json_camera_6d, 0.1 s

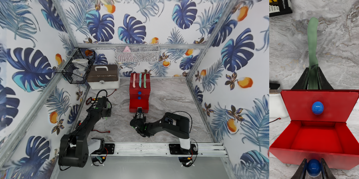R 38 197 879, -4 -57 82, 100 -3 3, 26. L -236 200 861, 0 24 97, 100 4 -1, 18. Camera 862, 0 -63 -77
{"right": {"position": [0.038, 0.197, 0.879], "rotation": [-0.010, -0.822, -0.569, 0.999, -0.032, 0.029], "gripper": 0.026}, "left": {"position": [-0.236, 0.200, 0.861], "rotation": [0.036, -0.970, 0.240, 0.999, 0.035, -0.009], "gripper": 0.018}}

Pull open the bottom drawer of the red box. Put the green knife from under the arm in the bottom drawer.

{"right": {"position": [0.037, 0.238, 0.862], "rotation": [-0.034, -0.842, -0.538, 0.997, -0.062, 0.034], "gripper": 0.000}, "left": {"position": [-0.218, 0.188, 0.848], "rotation": [0.206, -0.947, 0.246, 0.976, 0.178, -0.129], "gripper": 0.000}}
